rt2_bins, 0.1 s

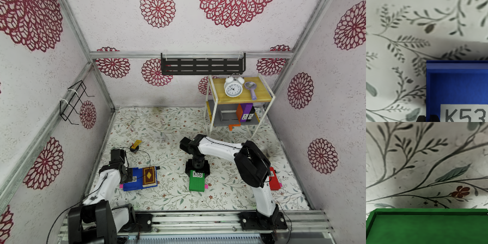R 209 -16 40, -25 0 -97, -10 -99 3, 77. L 201 369 41, 25 19 -95, 16 -98 -15, 2. Camera -122 64 880, 64 -1 -77, -2 -100 0

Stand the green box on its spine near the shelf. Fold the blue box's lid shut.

0 136 120 138 137 108 140 72 129 124 135 145 130 127 255
